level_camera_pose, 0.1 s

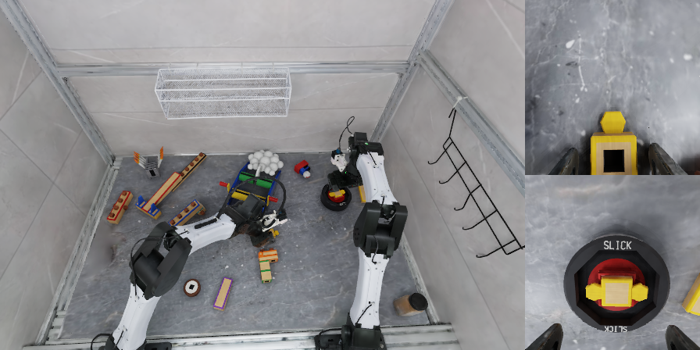R 310 812 576, -5 98 17, 96 0 28, 77. L 43 897 425, 54 82 17, 34 -2 -94, 54. Camera 912, 2 79 61, 100 -2 0
R577703394495598517596500528077 L511724356554582517534498406054

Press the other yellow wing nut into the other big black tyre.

R577703394495598517596500528078 L511724357553583518534499406051
